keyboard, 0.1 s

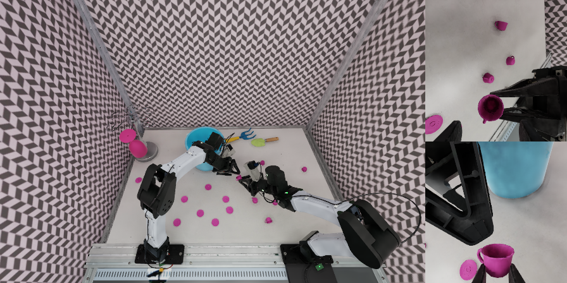R 126 765 389, -73 48 49, 65 24 72, 21. L 87 735 413, 72 68 -14, 63 -72 -29, 52. Camera 887, -2 77 64, 100 2 0

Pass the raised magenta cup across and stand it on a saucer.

R> x6 L> d2 f2
